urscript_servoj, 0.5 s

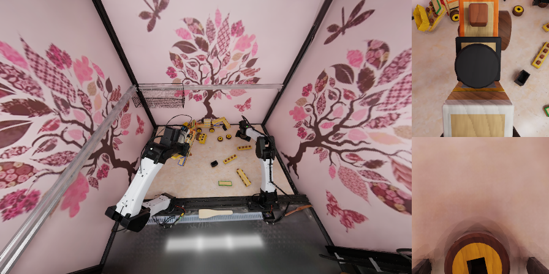R joints 5 138 109 -37 18 32, 558 -311 16, 42 -27 -87, -52 -85 1, 87. L joints -24 65 86 -67 1 0, 256 181 318, 61 -29 -74, -43 -90 0, 31. Camera -140 80 871, 64 -3 -77, -4 -100 0
servoj([0.0813, 2.4118, 1.9087, -0.6403, 0.3130, 0.5573]) # right
rq_move(15) # right
servoj([-0.4254, 1.1364, 1.4961, -1.1774, 0.0104, -0.0010]) # left
rq_move(169) # left

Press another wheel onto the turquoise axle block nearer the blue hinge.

servoj([0.0765, 2.4127, 1.9178, -0.6365, 0.2970, 0.5432]) # right
rq_move(13) # right
rq_move(255) # left
